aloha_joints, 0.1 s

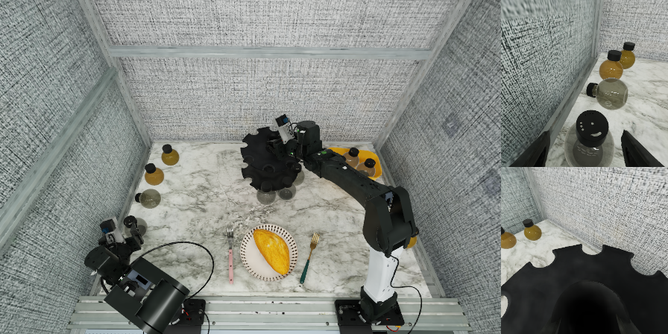R joints 25 113 94 -4 -15 -5, 518 -17 252, 69 61 -39, 66 -75 -1, 38. L joints 62 67 6 44 42 10, 232 494 123, 93 30 -22, 32 -95 3, 68. Camera -126 66 888, 63 0 -77, 0 -100 0
[1.080, 1.167, 0.099, 0.764, 0.730, 0.173, 0.73, 0.428, 1.968, 1.641, -0.077, -0.270, -0.095, 0.40]

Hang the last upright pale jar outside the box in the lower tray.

[1.080, 1.201, 0.097, 0.842, 0.764, 0.185, 0.73, 0.428, 1.968, 1.641, -0.077, -0.270, -0.095, 0.34]
